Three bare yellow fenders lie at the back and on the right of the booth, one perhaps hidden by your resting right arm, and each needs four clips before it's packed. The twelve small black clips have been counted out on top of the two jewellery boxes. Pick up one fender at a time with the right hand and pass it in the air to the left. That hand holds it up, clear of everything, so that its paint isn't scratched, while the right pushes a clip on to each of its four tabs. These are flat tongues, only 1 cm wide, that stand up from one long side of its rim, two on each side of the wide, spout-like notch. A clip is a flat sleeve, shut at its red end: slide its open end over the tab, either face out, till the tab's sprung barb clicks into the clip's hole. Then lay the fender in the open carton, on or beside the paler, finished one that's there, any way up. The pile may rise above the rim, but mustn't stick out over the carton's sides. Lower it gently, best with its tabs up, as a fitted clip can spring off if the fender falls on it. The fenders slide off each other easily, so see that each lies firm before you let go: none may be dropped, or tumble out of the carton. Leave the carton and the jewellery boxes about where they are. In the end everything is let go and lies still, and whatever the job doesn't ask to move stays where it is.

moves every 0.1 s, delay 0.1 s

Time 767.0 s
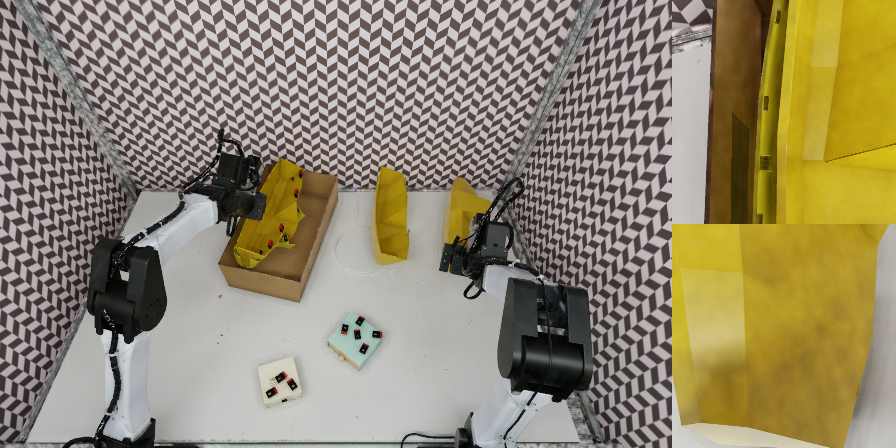C550 R577702391507575566598507482094 L445685424511574566597506477020

L499503498
L499504497
L499503497
R501510509 L499495490
R502519518500499501500 L498488484
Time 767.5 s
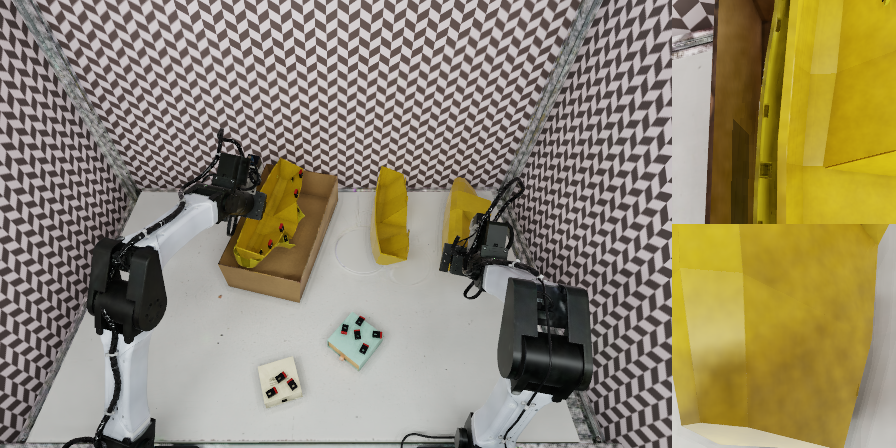C550 R577702391507574566598507482094 L445686424511574566597506477021

R502519518 L498485484
R502514519 L499472482
R501503520503499500500 L500464483
R501499523505499500500 L500466481
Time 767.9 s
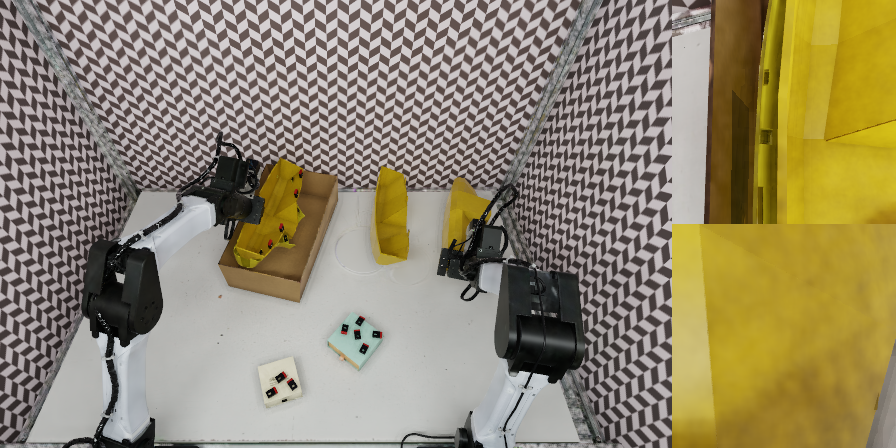C550 R578710394507577564598507482094 L443684420511576564597506477021

R501502520504499500500 L499471483
R501503516 L500478484
R500502513 L501484487
R500500514 L502488489
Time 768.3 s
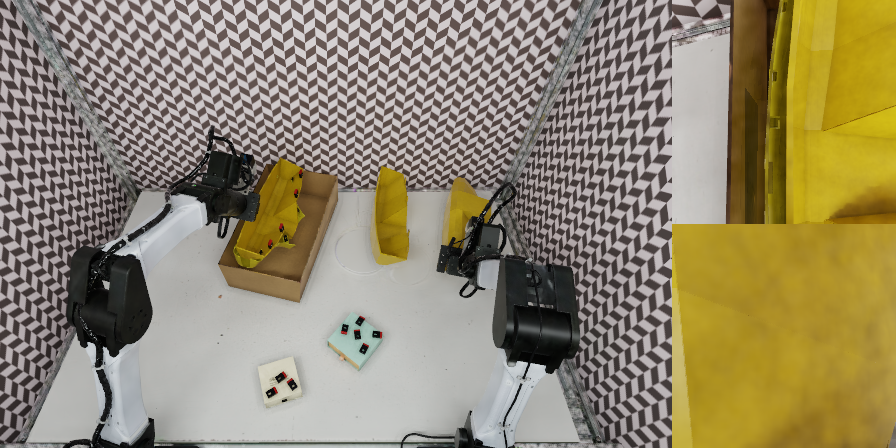C550 R579713397507576565598507482094 L443679417511575565597506477021

R500500514 L502489492
R500502515 L502488493
R500503515 L502487494
R499503514 L502487494
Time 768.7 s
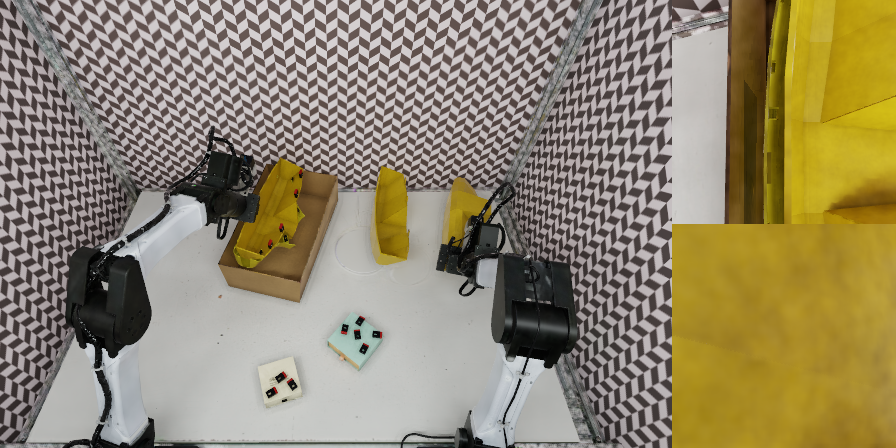C550 R579714399507576565598507482094 L443679416511576564597506477021

R499501511 L502488495
R499499509 L501491497
R498497508 L500498499
R498498508 L499503500
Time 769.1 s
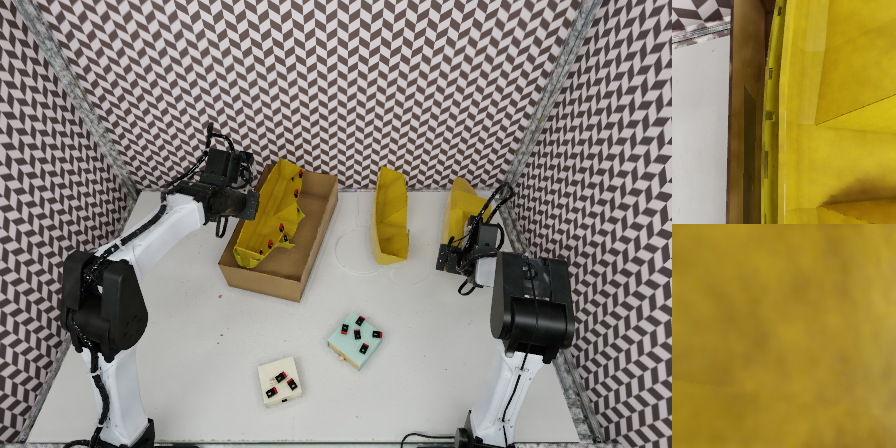C550 R579715400507575565598507482094 L443675415511574566597506477021

R498498508 L500504500
R498498506 L500504501
R498499504 L500503501
R498500502 L501503501
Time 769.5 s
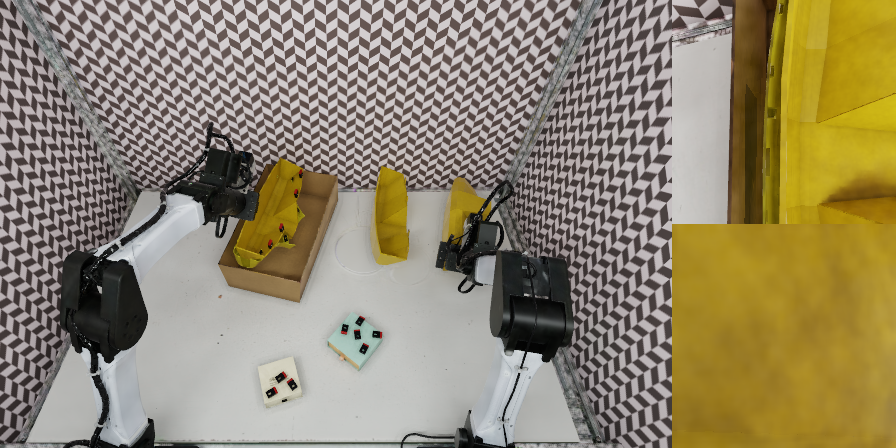C550 R579714402507575566598507482094 L443675414510575566597506478021

L501503501
L500503501
L500503501
L500503501
L501503501
L501503501
L501503501
L500503501
L501503501
L500502501
L500502501
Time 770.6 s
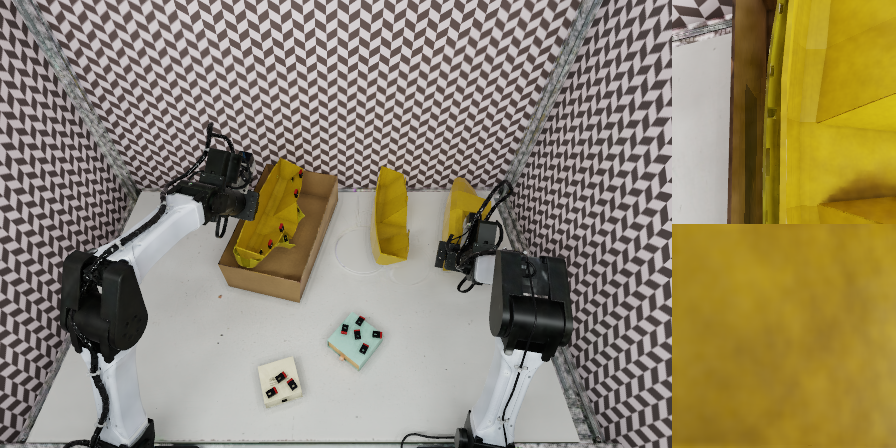C550 R579714402506575566598507483094 L443675414510575565597506478021

L500501501
hold
hold
hold
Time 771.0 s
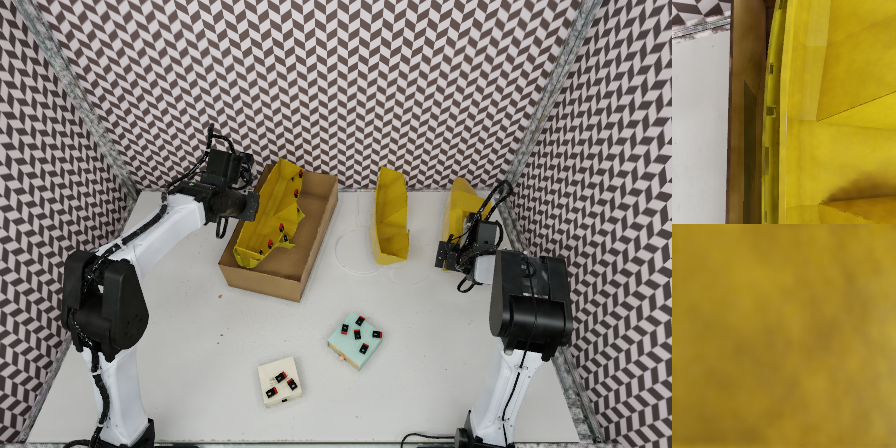C550 R579714402506575566598507483094 L443676414510575565597506478021

hold
R501500500500500500460
R500500500500500500460
R500500500500500500460
R500500500500500500460
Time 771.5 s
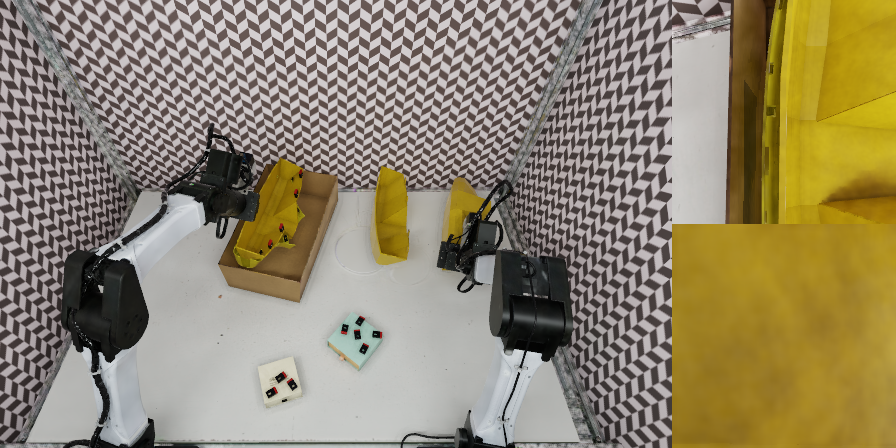C550 R579714402506575566598507483084 L443676414510575565597506478021

R500500500500500500460
R500493497
R499486494
R498474488
R498462482
R497452479
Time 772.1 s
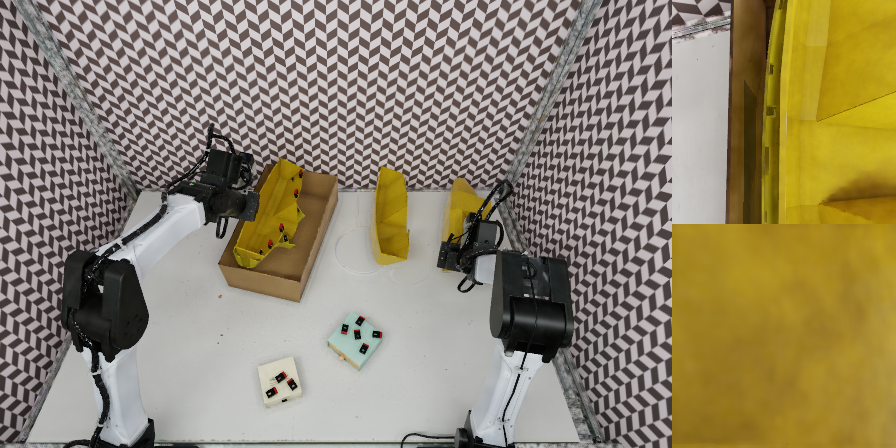C550 R578712400506576565598507483084 L443676414510575565597506478021

R498448479
R499462485
R499478489
R500491493
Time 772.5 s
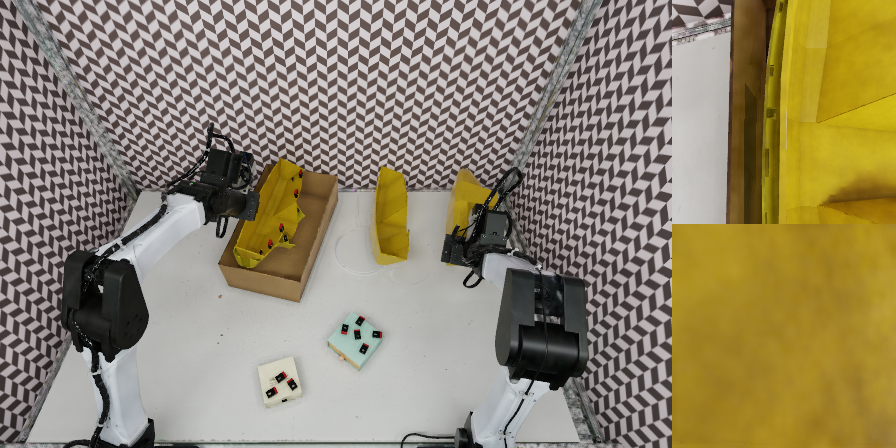C550 R577700396506575566598507483084 L443675415510575565597506478021

R500493495
R501491497
R501490499
R501490499503500499490
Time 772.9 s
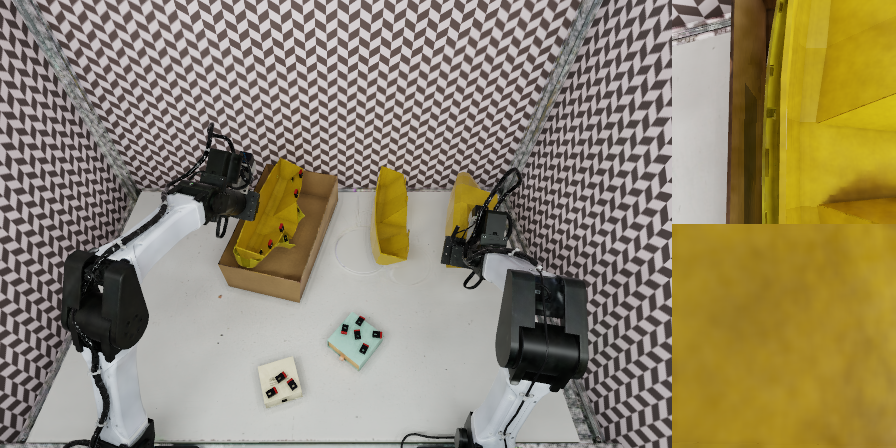C550 R577701395506577564598507483084 L443675415510575565597506478021

R501490500503500499490
R501491501
R501495501
hold
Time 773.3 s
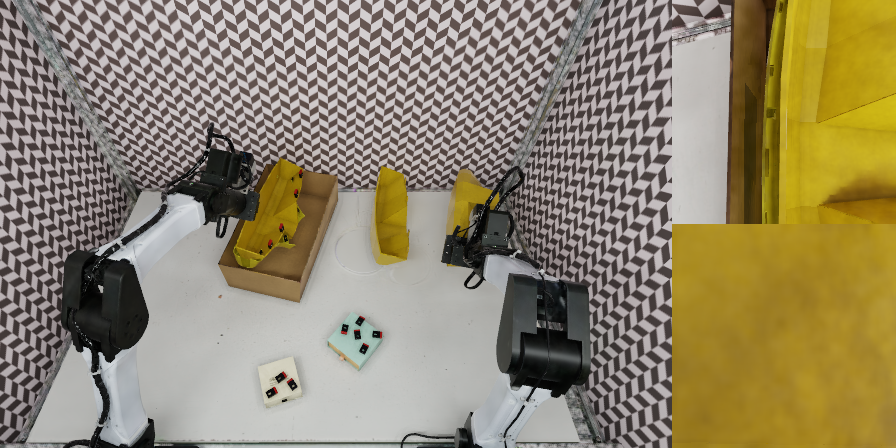C550 R577698395506575566598507483084 L443675415510575565597506478021

hold
hold
hold
hold
R496489498 L500496494503503501522
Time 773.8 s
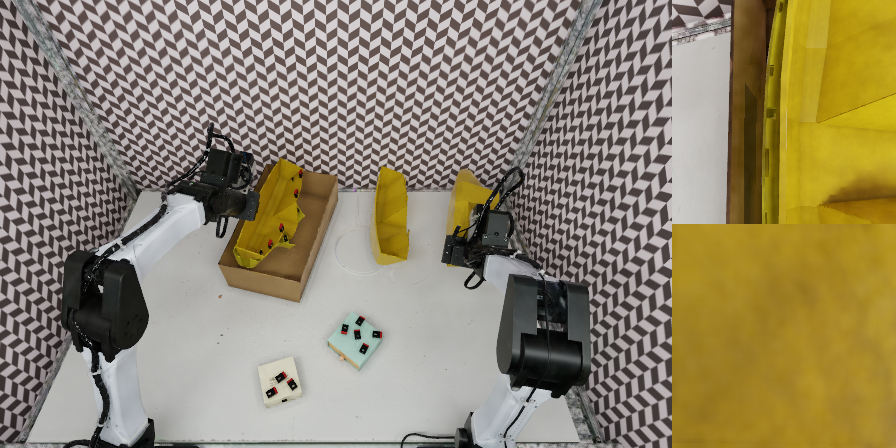C550 R577698395506575566598507483084 L443675415510575565597506478021

R492479493501499501490 L501492489507505502522
R485471484502498502490 L500488482511508503512
R478468477503497502490 L501477477515509503500
R472472472502497504490 L504464479520511502500
